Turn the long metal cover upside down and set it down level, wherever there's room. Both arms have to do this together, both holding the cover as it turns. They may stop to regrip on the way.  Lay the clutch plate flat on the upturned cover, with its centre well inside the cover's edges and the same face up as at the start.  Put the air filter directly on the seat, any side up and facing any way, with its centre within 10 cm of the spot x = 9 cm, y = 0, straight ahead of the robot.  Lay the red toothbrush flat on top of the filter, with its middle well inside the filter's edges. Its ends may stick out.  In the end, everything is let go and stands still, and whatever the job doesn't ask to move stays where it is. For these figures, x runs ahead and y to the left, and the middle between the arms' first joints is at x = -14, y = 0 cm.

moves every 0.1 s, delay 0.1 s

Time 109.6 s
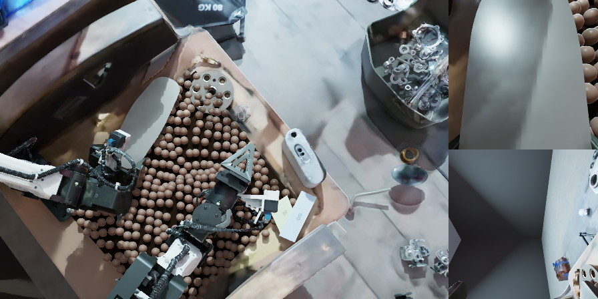C578 R519739302551500586499600501090 L445776309537566566589496455085

R500504501 L486510506503498505490
R500504501 L486510506503499506490
R500504501 L485510505503499506490
R500504501 L485510505503499506490
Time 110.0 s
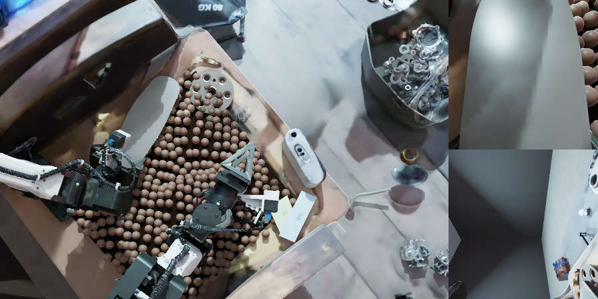C578 R519739302551500586499600501090 L445776309537565567589495455085

R500504501 L485510505503499507490
R500503500 L484510506503499507490
R500502500 L484510505502499507490
R500502500 L484510505502499507490
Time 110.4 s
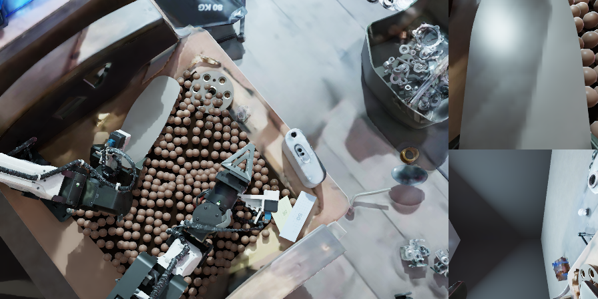C578 R519739302551500586499600501090 L445776309537565567589495455085

R500502500 L484510505502499507490
L484510505502499507490
L484510504502499507490
L485510504502499507490
L484510504502499507490
R492507512493494501489 L484505505502499507514
R483512523488489503489 L484500505502499507507
